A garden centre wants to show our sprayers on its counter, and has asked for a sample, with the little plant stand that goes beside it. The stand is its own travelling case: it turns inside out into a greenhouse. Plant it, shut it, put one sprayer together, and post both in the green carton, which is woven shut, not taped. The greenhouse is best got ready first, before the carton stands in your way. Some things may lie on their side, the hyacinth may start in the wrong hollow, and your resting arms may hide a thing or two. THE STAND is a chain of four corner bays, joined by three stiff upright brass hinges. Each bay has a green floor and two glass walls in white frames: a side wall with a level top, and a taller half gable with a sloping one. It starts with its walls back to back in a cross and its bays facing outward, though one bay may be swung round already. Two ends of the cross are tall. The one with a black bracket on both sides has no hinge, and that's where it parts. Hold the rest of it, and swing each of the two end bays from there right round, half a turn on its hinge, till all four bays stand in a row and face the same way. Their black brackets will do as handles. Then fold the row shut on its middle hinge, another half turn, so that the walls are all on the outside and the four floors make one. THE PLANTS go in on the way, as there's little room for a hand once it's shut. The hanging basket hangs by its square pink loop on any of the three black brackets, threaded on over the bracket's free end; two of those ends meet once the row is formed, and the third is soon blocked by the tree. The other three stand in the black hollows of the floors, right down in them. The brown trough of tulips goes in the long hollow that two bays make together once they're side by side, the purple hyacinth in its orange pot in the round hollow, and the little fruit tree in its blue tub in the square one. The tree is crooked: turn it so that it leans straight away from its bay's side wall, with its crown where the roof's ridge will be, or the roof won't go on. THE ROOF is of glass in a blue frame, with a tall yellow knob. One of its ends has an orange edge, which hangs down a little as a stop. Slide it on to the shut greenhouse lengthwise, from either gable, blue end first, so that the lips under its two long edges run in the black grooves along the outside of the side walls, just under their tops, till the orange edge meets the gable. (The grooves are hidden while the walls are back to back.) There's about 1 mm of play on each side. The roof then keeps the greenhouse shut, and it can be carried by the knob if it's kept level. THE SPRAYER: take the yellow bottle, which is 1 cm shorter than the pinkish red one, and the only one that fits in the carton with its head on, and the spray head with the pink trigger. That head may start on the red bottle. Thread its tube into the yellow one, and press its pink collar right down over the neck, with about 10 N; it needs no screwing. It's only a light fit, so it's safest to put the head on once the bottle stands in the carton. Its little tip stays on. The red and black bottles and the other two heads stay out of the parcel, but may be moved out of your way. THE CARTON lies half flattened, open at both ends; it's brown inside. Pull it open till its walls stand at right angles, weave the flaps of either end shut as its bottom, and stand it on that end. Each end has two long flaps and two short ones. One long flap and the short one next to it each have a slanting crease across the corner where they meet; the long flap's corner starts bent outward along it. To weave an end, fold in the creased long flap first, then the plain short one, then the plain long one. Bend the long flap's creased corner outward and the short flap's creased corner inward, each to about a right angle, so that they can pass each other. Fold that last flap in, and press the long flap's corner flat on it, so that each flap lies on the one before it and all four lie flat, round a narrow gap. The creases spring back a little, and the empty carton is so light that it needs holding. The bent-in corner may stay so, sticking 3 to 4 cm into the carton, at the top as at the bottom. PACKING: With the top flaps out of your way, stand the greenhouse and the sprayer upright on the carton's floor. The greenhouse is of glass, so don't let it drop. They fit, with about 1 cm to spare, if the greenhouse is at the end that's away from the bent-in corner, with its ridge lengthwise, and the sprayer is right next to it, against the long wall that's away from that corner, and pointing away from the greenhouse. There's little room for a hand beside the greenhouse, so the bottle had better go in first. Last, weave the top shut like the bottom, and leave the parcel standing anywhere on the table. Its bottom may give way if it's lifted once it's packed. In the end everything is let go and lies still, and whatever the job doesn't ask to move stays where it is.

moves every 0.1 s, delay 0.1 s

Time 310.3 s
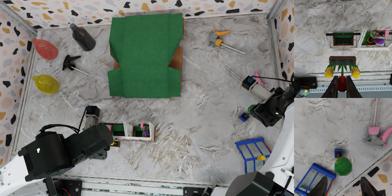C571 R564680288485598516573500568055 L438661263501597525600501492014

L499496522
L499497519
L500497515
L500497514
